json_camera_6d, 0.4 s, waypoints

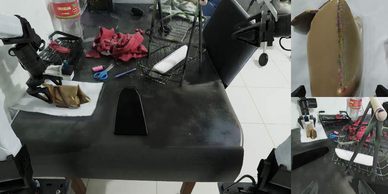R 273 -195 584, -87 -3 49, 39 -64 66, 55. L -337 -18 728, 25 72 64, -4 67 -74, 92. Camera 560, 1 -71 -70
{"right": {"position": [0.273, -0.195, 0.584], "rotation": [-0.291, -0.766, -0.574, 0.390, -0.643, 0.659], "gripper": 0.055}, "left": {"position": [-0.337, -0.018, 0.728], "rotation": [0.967, -0.158, -0.200, -0.043, 0.671, -0.740], "gripper": 0.092}}

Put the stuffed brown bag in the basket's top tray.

{"right": {"position": [0.273, -0.195, 0.584], "rotation": [-0.291, -0.767, -0.572, 0.390, -0.641, 0.661], "gripper": 0.056}, "left": {"position": [-0.338, -0.015, 0.735], "rotation": [0.967, -0.156, -0.200, -0.037, 0.693, -0.720], "gripper": 0.078}}
